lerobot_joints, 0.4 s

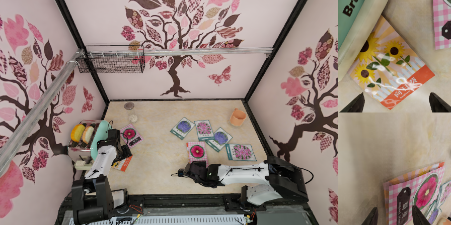R joints 70 83 37 -24 31 -29, 174 -79 33, 57 8 -81, 82 4 58, 45. L joints 8 72 42 -47 -5 -20, 230 355 60, 21 13 -97, 49 -87 -1, 83. Camera -129 73 881, 65 -1 -76, -2 -100 -1
{"right_j1.pos": 69.9, "right_j2.pos": 83.3, "right_j3.pos": 36.7, "right_j4.pos": -24.3, "right_j5.pos": 30.9, "right_j6.pos": -28.7, "right_grip.pos": 48, "left_j1.pos": 8.2, "left_j2.pos": 71.8, "left_j3.pos": 42.5, "left_j4.pos": -46.6, "left_j5.pos": -4.7, "left_j6.pos": -20.1, "left_grip.pos": 88}

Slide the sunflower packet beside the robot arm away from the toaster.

{"right_j1.pos": 70.2, "right_j2.pos": 76.9, "right_j3.pos": 46.4, "right_j4.pos": -41.2, "right_j5.pos": 26.8, "right_j6.pos": -26.6, "right_grip.pos": 48, "left_j1.pos": 8.2, "left_j2.pos": 71.8, "left_j3.pos": 42.5, "left_j4.pos": -46.6, "left_j5.pos": -4.7, "left_j6.pos": -20.1, "left_grip.pos": 89}
